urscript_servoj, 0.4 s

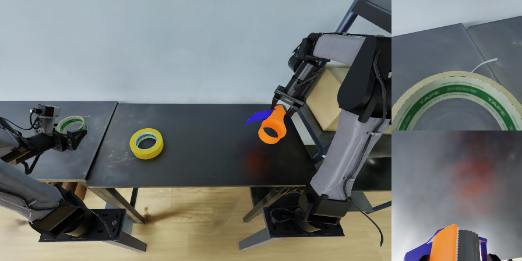R joints -7 117 98 -83 -12 27, 342 -312 93, -19 25 -95, -59 -80 -10, 45. L joints 48 92 29 13 56 45, 301 442 55, 85 -29 -44, -33 -94 0, 88. Camera -99 10 551, 62 -3 -78, -2 -100 2
servoj([-0.1221, 2.0406, 1.7170, -1.4564, -0.2167, 0.4690]) # right
rq_move(130) # right
servoj([0.8304, 1.6100, 0.5092, 0.2273, 0.9813, 0.7836]) # left
rq_move(11) # left

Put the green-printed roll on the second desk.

servoj([-0.1221, 2.0406, 1.7160, -1.4563, -0.2177, 0.4690]) # right
rq_move(255) # right
servoj([0.9447, 1.7596, 0.6650, 0.0125, 1.1202, 1.0272]) # left
rq_move(124) # left
